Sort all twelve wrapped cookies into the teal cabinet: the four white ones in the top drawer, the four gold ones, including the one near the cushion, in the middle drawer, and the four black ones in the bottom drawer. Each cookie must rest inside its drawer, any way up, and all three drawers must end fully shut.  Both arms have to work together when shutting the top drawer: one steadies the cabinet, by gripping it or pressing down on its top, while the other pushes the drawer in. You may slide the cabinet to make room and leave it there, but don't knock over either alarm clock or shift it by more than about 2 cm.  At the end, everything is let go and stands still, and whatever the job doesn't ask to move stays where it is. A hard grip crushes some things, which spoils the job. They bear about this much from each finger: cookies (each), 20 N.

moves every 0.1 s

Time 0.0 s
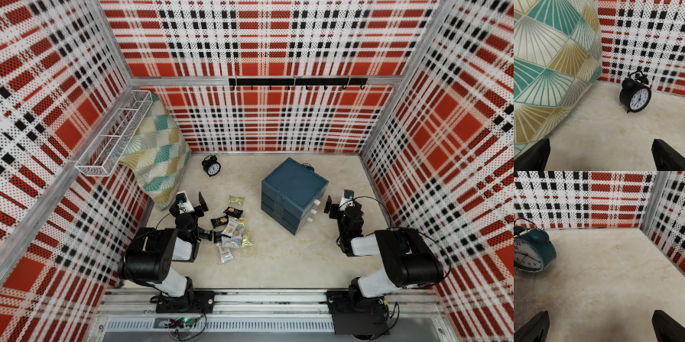C551 R590701370516525595599496484089 L428693368474508596596494526089

R497495488499492500495 L512504495493504501500
R494489476497484500495 L523507491486508501500
R490484467496477500495 L532510486480512502495
R483481467496472499495 L534517484475513503495
R474493467492468499495 L534528483470513504495
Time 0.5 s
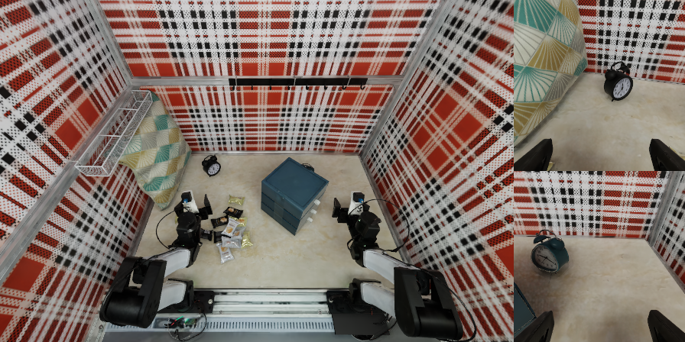C551 R591691361501521598600496500080 L437691364485519597599498516084

R469505466487466498495 L535532482468514504495
R464508466485466499495 L533531479468514504495
R462503468486465499495 L532529476468514504495
R459493472489465500495 L531525473469514504495
R459489473491466500495 L531522471470514503495
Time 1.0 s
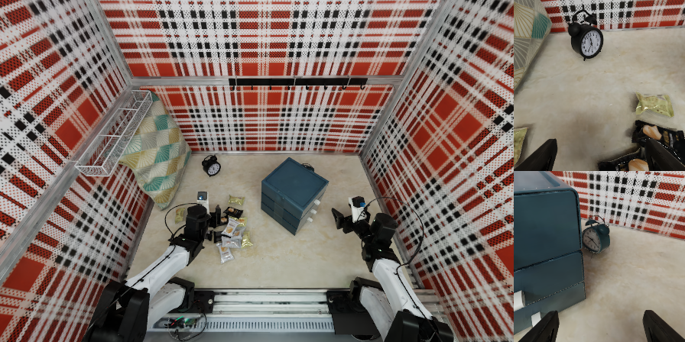C551 R582689351468532589594496535072 L450698357500550586600506496076

R457488473492466501495 L529520469471513503495
R457487473492467501495 L528518468471513503495
R461485476494470501495 L526516468473512503495
R465487480495474501495 L523514470475511502495
R470491482495479501495 L518513474479509502500
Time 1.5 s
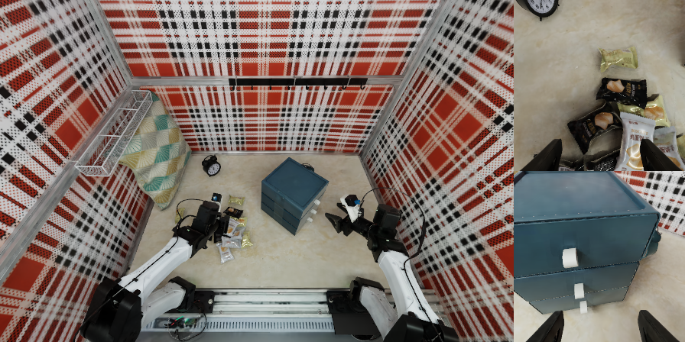C551 R571684345441538571577500564063 L461703347511574566597506477067

R478494486497485501495 L514510477482507501495
R486494490498490501495 L512506481485506501500
R491494493500494501495 L511503485488505500500
R493493495500495501495 L510500488490504500500
R493492497501496501495 L509500490492503500500
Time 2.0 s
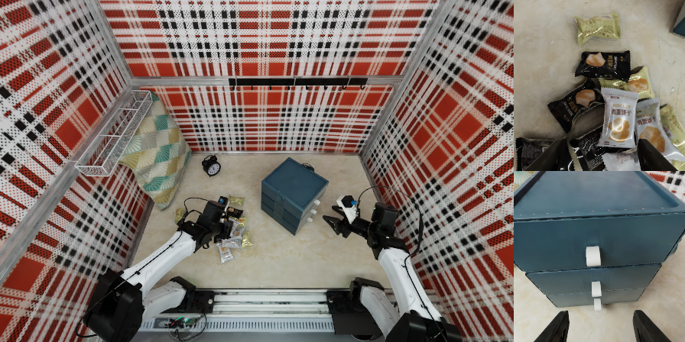C551 R568685342436540565572503569054 L465706341513584553595504469063

R493491497501496501500 L509499491493503500500
R495492498502497501500 L508498492494503500500
R497494498 L507497494494502499500
R499498499 L507496495495502499500
R499498499 L505496496496502499500
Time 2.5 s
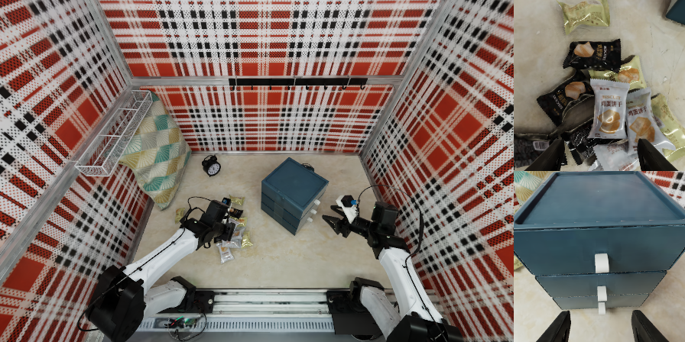C551 R566683342433539564570502571052 L467706338514587547594503466063

R500499500 L504496497
L503496498
L503495500
L503495501
L503494501
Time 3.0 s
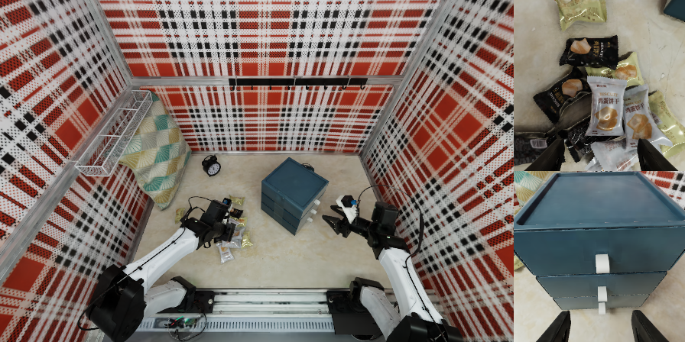C551 R566682342433538564570502572052 L467706338515588545594502465063

L502495500
L501498499
hold
hold
hold
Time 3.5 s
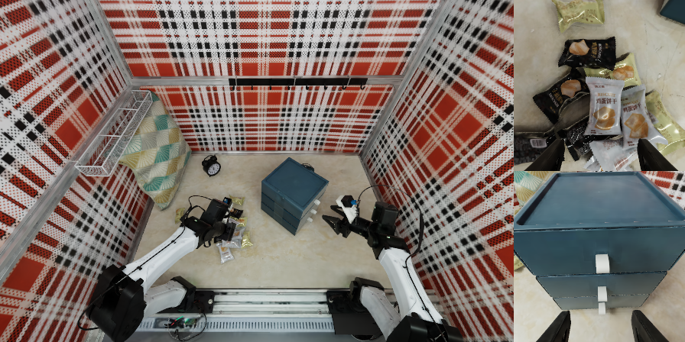C551 R566682342433538564570502572052 L467706337515588544594502465063

hold
hold
R494499508500499500485
R489498515500498500485
R487497520500498500492
R492496520
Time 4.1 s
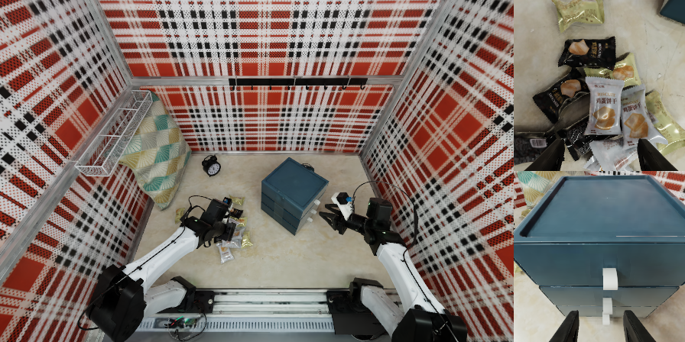C551 R562682344430539560566503575038 L467706337515588544594502465063

R495497518
R496496515
R497497515501502499500
R498499514
R498499513
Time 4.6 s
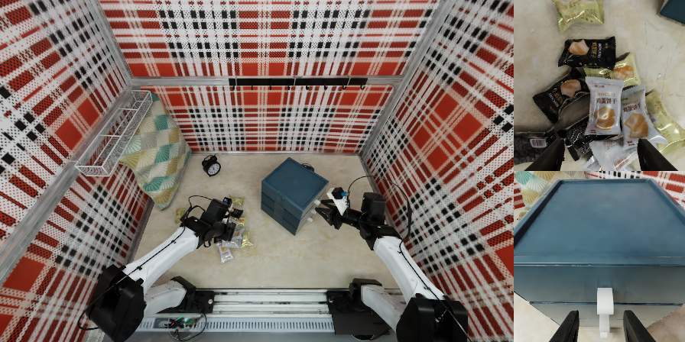C551 R559681348430539560566503575038 L467706337515588544594502465063

R498499510
R498500510
R498500510
R499500509
R501500507
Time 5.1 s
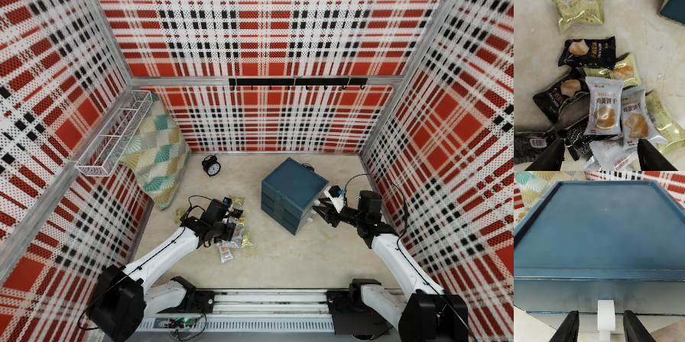C551 R557681350430539560566503576038 L467706337515588544594501465063

R503499506
R503500506
R503500505
R503500505
R502500504
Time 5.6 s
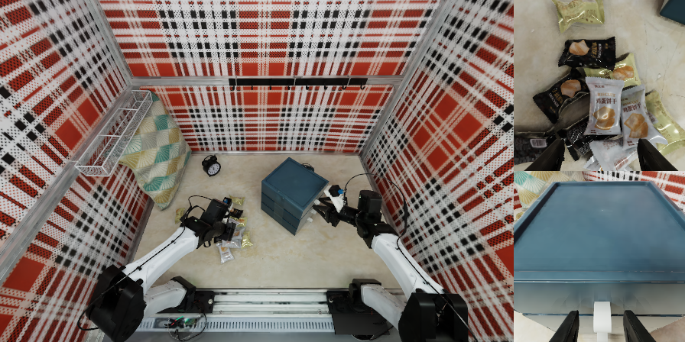C551 R558681351431539561566502575038 L467705337515588544594501465063

R502500503
R501500502
hold
hold
hold
hold
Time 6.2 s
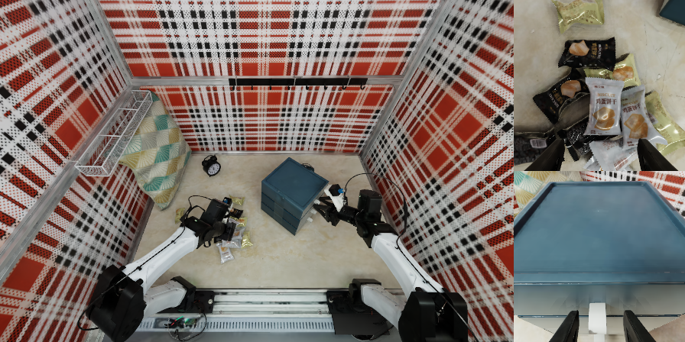C551 R558681351431539561567502574038 L468705338515588544594501465063

R500500500500500500469 L506510509
R500500500500500500469 L512520519
R500500500500500500484 L515528524
R501500500500500500494 L511528518
R501500500500500500494 L507523512
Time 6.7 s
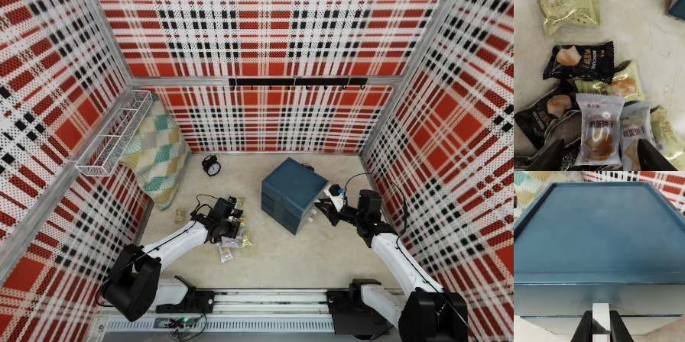C551 R558681351431539561567502574013 L471713343515589543594501465063

R501500500500500500494 L504519507
L501522502
R504503490499497500490 L500522500
R507506480498495500490 L499522499
R515507468498493500490 L499517499
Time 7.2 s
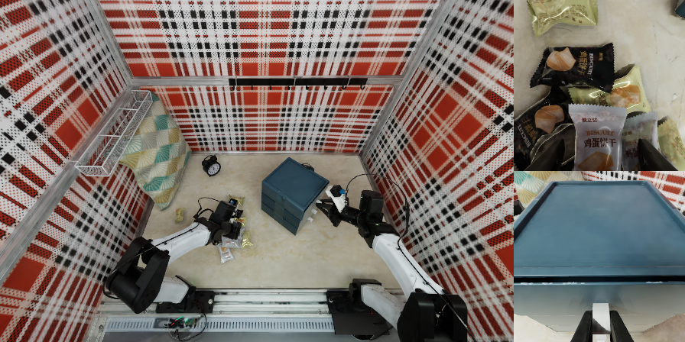C551 R560681350431539561566502575013 L472718344517587546594501465063

R520507459498493501490 L499514499
R522508453498492502490 L498512497
R511508461497492502490 L497512496498499502500
R511506461498492503490 L496512495497499502495
R514504460499493503490 L496511494497500502495
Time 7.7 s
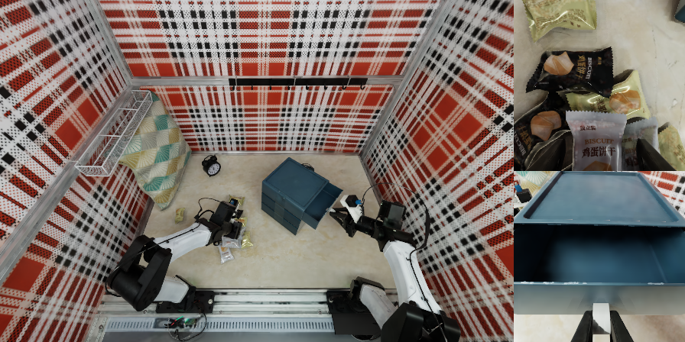C551 R571681340432540561566498575013 L473719345517587547594500465060

R516502456499493505490 L496511494497500503495
R519501459499495505490 L496511494497500503495
R521499463499496504490 L496510495497500502495
R517499473499498504490 L496508495497500502495
R513500482498501504490 L495507494497500502495
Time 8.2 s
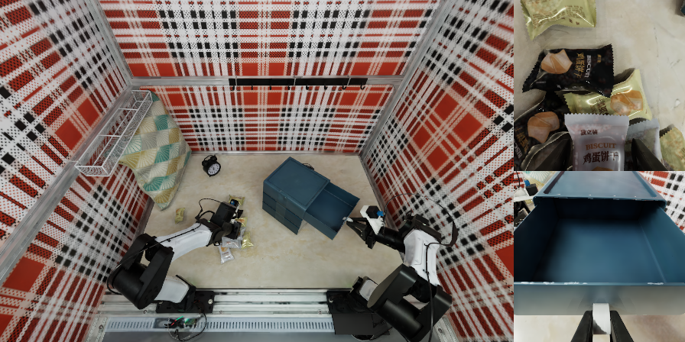C551 R584681331432539562566498575013 L473720345517587547594500465052

R503500486498501504490 L496506494497500502495
R498500489497500504490 L496506495497500502495
R495500492497500504490 L497505495497500502495
R494501493497499504490 L497504496498500502495
R494501494497500504490 L499500499500500500495
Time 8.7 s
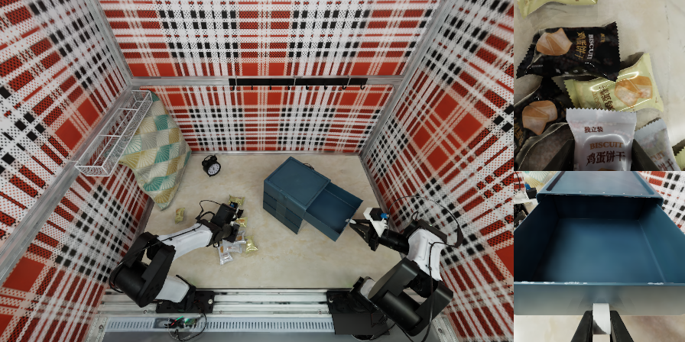C551 R586681330432539562567498574013 L471723343515589543594502465043

R494501494497500504490 L502495504502500499495
R494501494497500504490 L503494505503500499495
R494501494497500504490 L503494505503500498495
R494501494497500504490 L502494505503500498495
R494501495497499504490 L503494505502500498508
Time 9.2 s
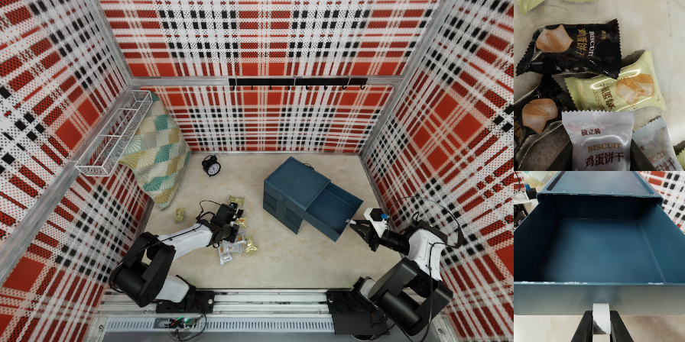C551 R586681329432539562567498574013 L471723342514589543594502465040

R494501495497499504490 L503494505
R495501496497500504490 L504494504
R495501497497500504490 L504494504
R495500497497500504490 L504495504
R496500498497500503490 L503481504
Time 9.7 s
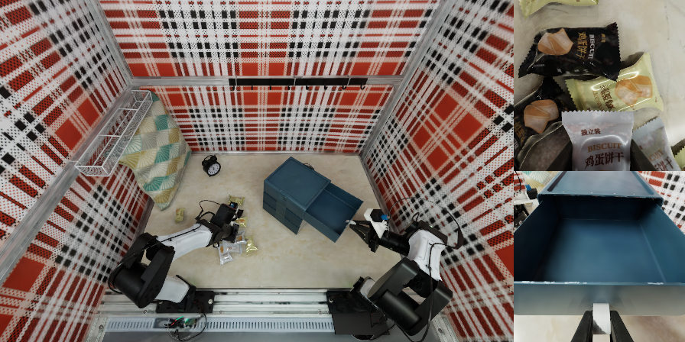C551 R585681329432538563567498574013 L471723343515589543594502465040

R496500498497500503490 L502467503
R496500498497500503490 L502462502
R497500498497500503490 L502465497
R497500498497500503490 L501479490496500502500
R497500498497500503490 L500487487494500504500
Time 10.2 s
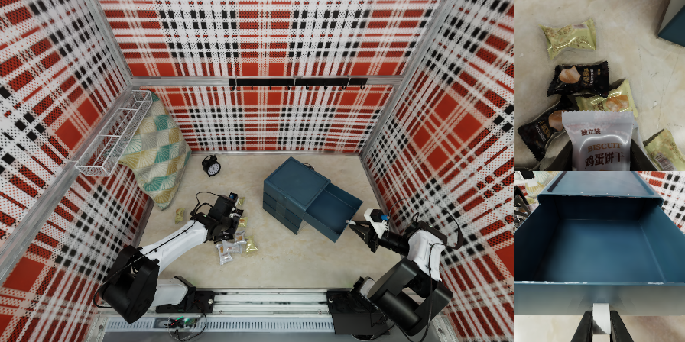C551 R585681329432538563567498574013 L474708345518586548593500464040

R497500498497500502490 L500489488495499503500
R498500498498500502490 L499489491496499503500
R498501498498500502490 L498490493497498502500
R498501498 L498491494497498502500
R498501499 L498492495498498502500
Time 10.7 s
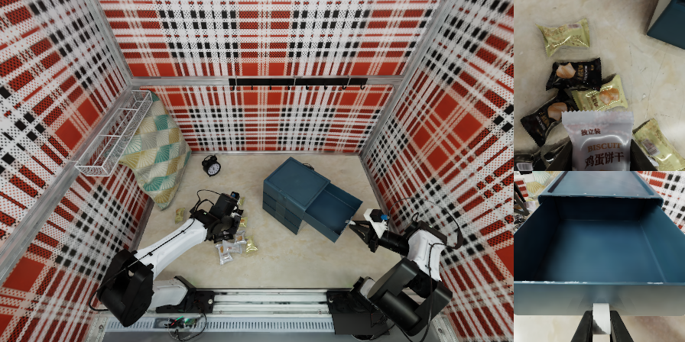C551 R585681328432538562567499574013 L475704343517587545593500464040

R499501499 L498493496498498502500
L499493496
L499493496
L499495497
L498496498
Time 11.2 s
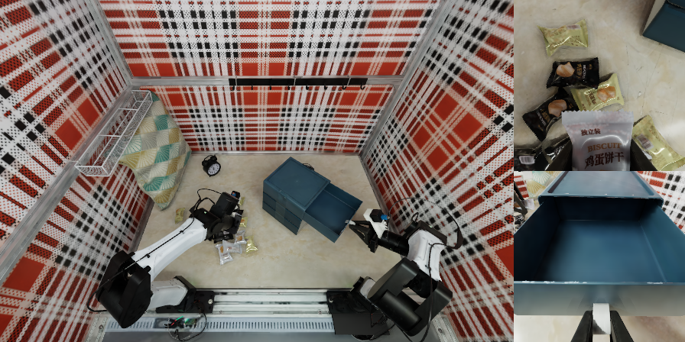C551 R585681328431538562567499574013 L476701342517588545593500464040

L498498499
L498499499
L498499499
L498499499
L498499499
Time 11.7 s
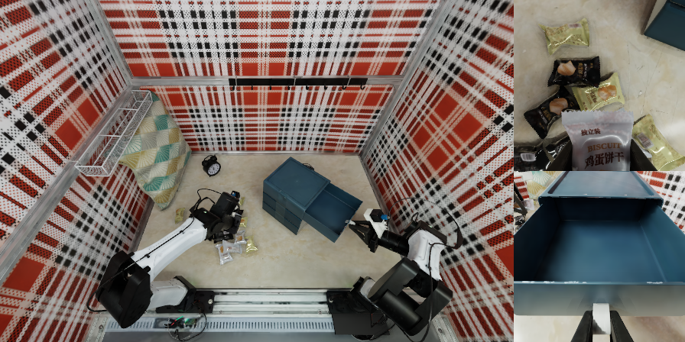C551 R585681328431537562567500574013 L475701342516588545594501465040

hold
hold
hold
hold
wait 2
L517488496503503500500
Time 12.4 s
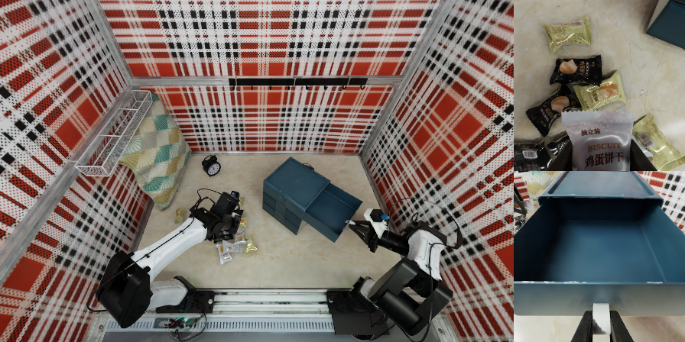C551 R585681328431537562567500574013 L475701341515588544594502465040

L533478492506505500500
L547467488508506499500
L548465488509505500500
L545468488508503501500
L544472489508502503500
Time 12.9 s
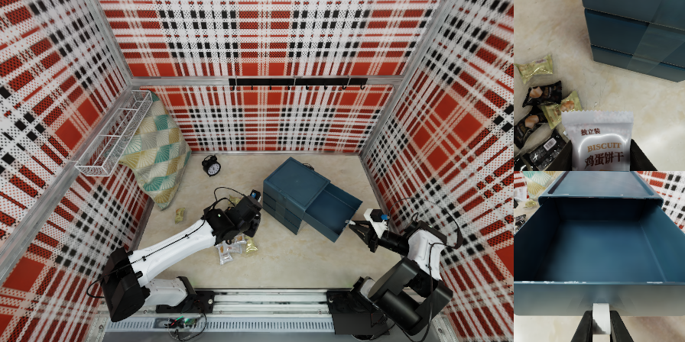C551 R585681328431537562567500574013 L496685336525581553588503453040

L544474489508501504500
L544473489508501504500
L544472490509502503500
L543473491509502503500
L542474491510502504500
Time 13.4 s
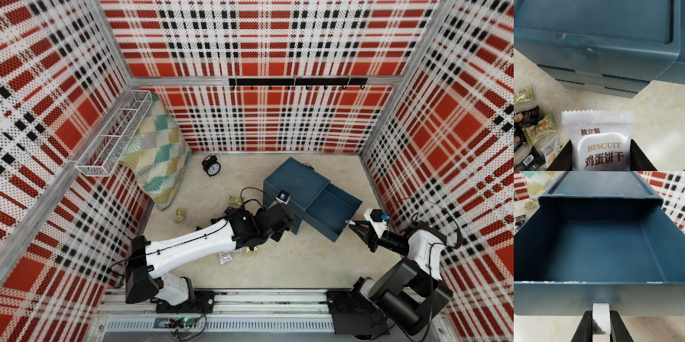C551 R585681328431537562567500574013 L518671329531574560584508446040

L543474491510502504500
L540479494509502505500
L535483497508502505500
L519495502506500505500
L520500506506501506500
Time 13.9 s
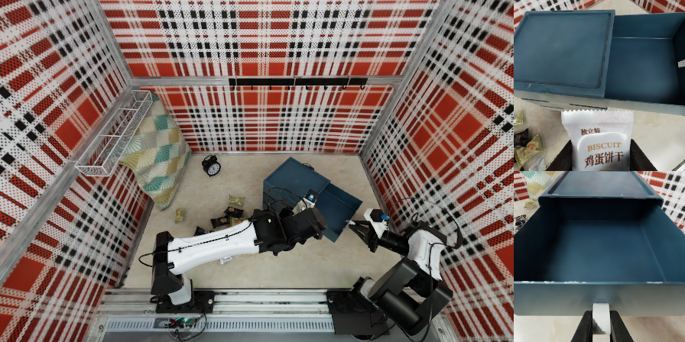C551 R585681328431537562567500574013 L535660325535568565581512443040

L526502510507502506500
L538499512508504505500
L542503515508505505500
L541507520509506504500
L541508524509505504500
